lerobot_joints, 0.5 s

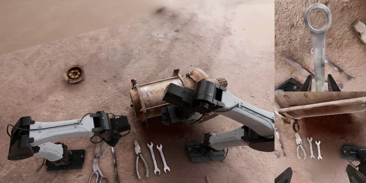R joints 65 78 91 -94 -1 57, 98 -171 256, 6 16 -99, 13 -98 -15, 93. L joints -76 90 67 -68 1 -39, 61 121 102, -2 2 -100, -62 -79 0, 29. Camera -109 -7 864, 50 -2 -86, -6 -100 -1
{"right_j1.pos": 64.6, "right_j2.pos": 77.9, "right_j3.pos": 91.2, "right_j4.pos": -93.6, "right_j5.pos": -0.6, "right_j6.pos": 57.0, "right_grip.pos": 99, "left_j1.pos": -76.1, "left_j2.pos": 90.2, "left_j3.pos": 67.0, "left_j4.pos": -67.9, "left_j5.pos": 0.9, "left_j6.pos": -38.5, "left_grip.pos": 31}

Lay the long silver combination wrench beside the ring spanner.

{"right_j1.pos": 43.2, "right_j2.pos": 72.9, "right_j3.pos": 92.3, "right_j4.pos": -95.2, "right_j5.pos": 0.0, "right_j6.pos": 33.4, "right_grip.pos": 100, "left_j1.pos": -85.9, "left_j2.pos": 94.6, "left_j3.pos": 71.6, "left_j4.pos": -67.7, "left_j5.pos": 0.6, "left_j6.pos": -67.4, "left_grip.pos": 0}
